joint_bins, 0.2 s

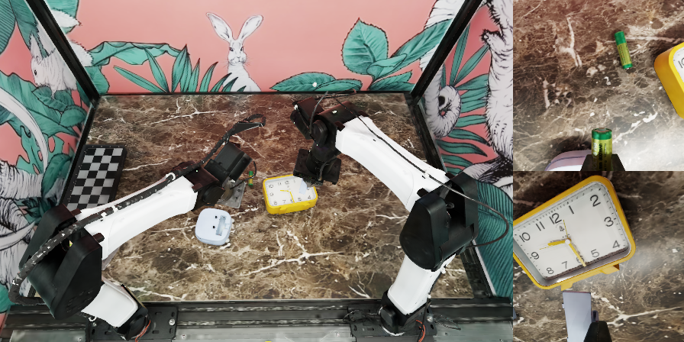R joints 29 105 93 -76 -3 46, 302 -122 142, 2 7 -100, -28 -96 -7, 1. L joints -42 92 64 -38 -13 -23, 299 85 110, 44 -11 -89, -28 -96 -2, 13. Camera -83 20 836, 52 -1 -85, -1 -100 0

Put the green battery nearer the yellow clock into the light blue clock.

128 128 128 128 128 128 0 114 101 88 139 122 114 16
